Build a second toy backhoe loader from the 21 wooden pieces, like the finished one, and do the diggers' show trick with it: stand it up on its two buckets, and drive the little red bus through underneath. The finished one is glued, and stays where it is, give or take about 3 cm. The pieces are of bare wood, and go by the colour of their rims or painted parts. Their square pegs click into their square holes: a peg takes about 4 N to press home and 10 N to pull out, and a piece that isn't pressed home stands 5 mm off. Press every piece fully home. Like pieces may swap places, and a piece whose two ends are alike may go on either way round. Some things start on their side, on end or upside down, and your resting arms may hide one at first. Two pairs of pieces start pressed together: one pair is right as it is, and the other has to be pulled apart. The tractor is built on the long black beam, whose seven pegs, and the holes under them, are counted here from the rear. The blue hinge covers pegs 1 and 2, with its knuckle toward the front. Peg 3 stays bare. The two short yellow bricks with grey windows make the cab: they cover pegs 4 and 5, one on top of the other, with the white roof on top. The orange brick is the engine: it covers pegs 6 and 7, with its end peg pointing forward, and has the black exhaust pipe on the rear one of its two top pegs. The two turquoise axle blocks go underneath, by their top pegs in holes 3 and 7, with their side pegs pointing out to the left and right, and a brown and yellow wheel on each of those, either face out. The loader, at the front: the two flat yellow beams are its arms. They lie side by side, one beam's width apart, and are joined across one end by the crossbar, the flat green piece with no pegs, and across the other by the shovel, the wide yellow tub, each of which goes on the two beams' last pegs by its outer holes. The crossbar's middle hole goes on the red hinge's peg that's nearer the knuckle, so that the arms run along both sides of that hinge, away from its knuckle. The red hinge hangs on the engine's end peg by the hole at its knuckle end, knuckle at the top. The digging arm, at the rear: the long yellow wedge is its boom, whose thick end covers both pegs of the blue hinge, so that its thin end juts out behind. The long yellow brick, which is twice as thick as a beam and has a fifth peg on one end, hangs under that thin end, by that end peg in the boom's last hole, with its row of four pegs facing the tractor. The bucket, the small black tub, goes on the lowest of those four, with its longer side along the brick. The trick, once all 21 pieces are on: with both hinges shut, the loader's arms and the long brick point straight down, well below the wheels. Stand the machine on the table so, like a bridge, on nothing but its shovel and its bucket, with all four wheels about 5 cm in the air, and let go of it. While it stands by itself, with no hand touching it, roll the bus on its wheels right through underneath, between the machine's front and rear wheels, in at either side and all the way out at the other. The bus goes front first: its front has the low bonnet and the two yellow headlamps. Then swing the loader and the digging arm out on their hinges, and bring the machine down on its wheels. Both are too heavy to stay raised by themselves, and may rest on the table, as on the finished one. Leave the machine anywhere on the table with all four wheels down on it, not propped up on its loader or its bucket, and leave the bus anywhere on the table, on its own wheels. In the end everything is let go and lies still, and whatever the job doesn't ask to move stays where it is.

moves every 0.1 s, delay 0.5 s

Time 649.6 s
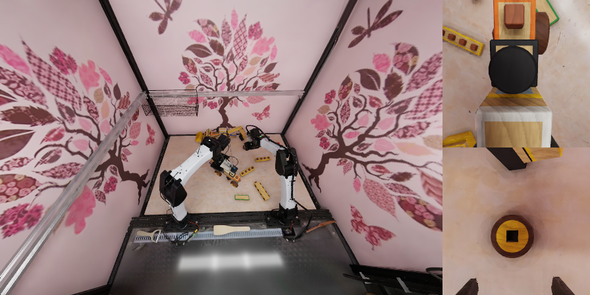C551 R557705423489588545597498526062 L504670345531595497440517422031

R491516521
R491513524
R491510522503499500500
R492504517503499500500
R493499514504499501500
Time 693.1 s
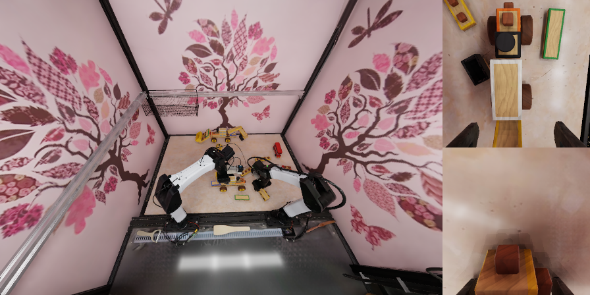C551 R565719338502600497591499542043 L508678335531595499502498400064

hold
hold
hold
R501489500 L500500499500500500494
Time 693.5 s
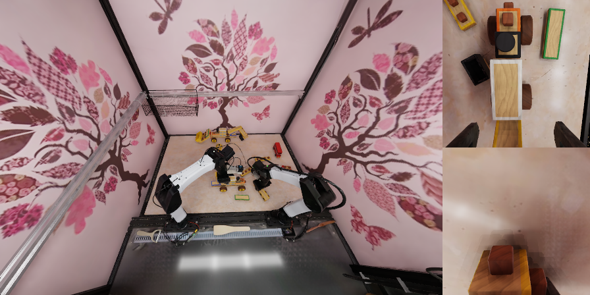C551 R565719338502600497591499542043 L508678335531595499502498400064

R501479500 L499500499500501500494
R500464500
R498450503
R492444505500507504490 L497495496503503501500
R489446502497513507490 L495490493505505503500
R478452500490524512490 L488479489511508506500
R468455500486533517490 L481468486516511508500
R461457501482540519490 L477454483524516511500
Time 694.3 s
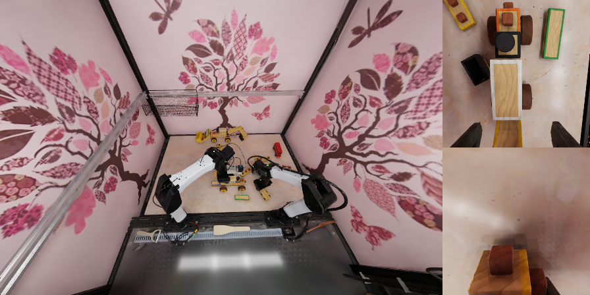C551 R566715338503600496591499542043 L508678335531595498502498400058

R457459501478543520490 L473447484529519514500
R456458501475544520490 L476448488536520515500
R456457502473544520490 L478452493541519515500
R457457502470544519490 L485456500543519518500
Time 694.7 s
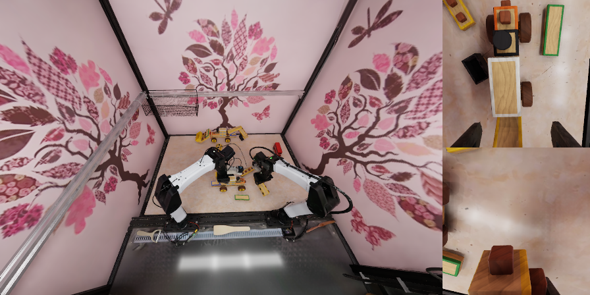C551 R559698342492600494596509526043 L507675333528596502496503400058

R457456502468543519490 L492455507545517520500
R458455503464542518490 L504457514546515522500
R458453504462541518490 L511459517548514522500
R461453504461538517490 L519469522543512524500
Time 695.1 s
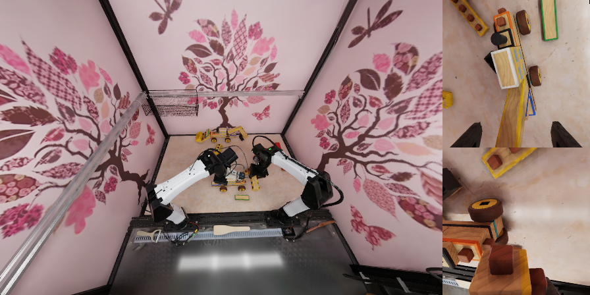C551 R548688345471594483595527483043 L504659327523594526472532409058

R464453503460535516490 L526476525538510524500
R471460502464528514490 L522489527529505517500
R476467502469523513490 L515499526521502511500
R483481501477516510490 L506503520514500505500
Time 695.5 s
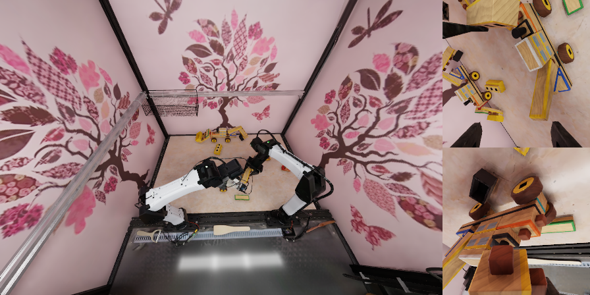C551 R539680347451584475578529445043 L506648325519583552449554433058

R488491501484511508490 L502506516510499503500
R491497502490507507490 L500502511508498501500
R494501501493504506490 L498499509507497500500
R495500502496502506490 L497495506507497499500
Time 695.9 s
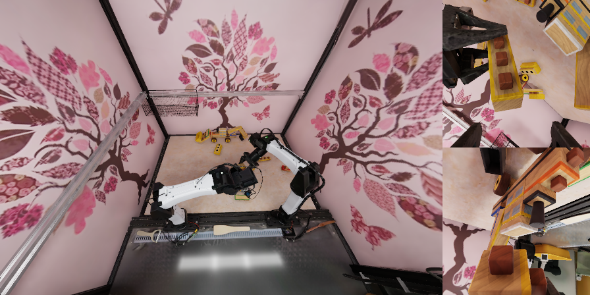C551 R529672347433566468550510414043 L515646331511567574427556460058

R496498502498502505490 L496495506506497499500
R496498502498501505490 L495497505505497500500
R497499501498501505490 L494496505505497500500
R497496501498501505490 L494496505505497500500
